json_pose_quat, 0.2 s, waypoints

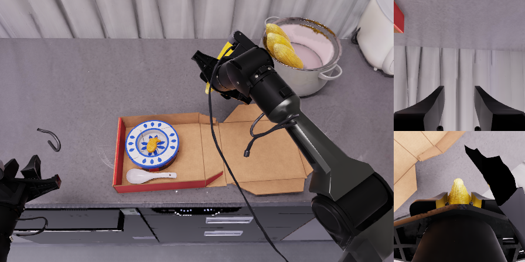R 445 -59 200, 57 19 -80, 43 76 49, 36. L 232 339 203, 91 16 -39, -17 98 0, 37. Camera -8 -2 711, 52 -2 -85, -3 -100 0
{"right": {"position": [0.445, -0.059, 0.200], "rotation": [0.257, 0.292, 0.901, 0.190], "gripper": 0.036}, "left": {"position": [0.232, 0.339, 0.203], "rotation": [0.551, -0.074, 0.830, 0.047], "gripper": 0.037}}

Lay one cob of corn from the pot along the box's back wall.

{"right": {"position": [0.378, -0.019, 0.158], "rotation": [0.198, 0.168, 0.955, 0.147], "gripper": 0.001}, "left": {"rotation": [0.547, -0.076, 0.832, 0.049], "gripper": 0.036}}
